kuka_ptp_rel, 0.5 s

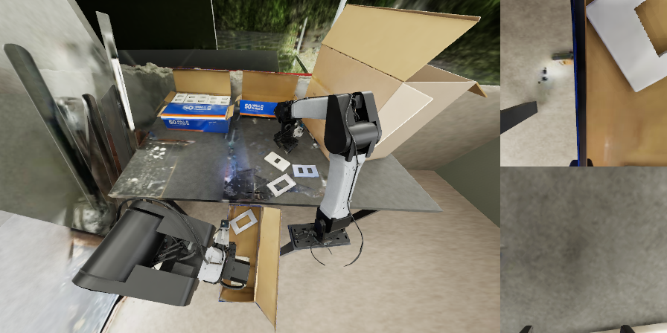R joints 11 117 86 -55 9 68, 398 -235 40, 11 -14 -98, -85 -53 -2, 53. L joints -107 120 32 -8 -25 -100, 8 71 -124, 42 -4 -91, -14 -99 -2, 4. Camera -86 -3 559, 59 -8 -80, -8 -100 4

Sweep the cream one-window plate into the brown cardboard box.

R: PTP_REL {A1 0.10, A2 0.70, A3 -4.24, A4 4.90, A5 0.02, A6 -0.11}
R: GRIP(52.7)
L: GRIP(0.0)
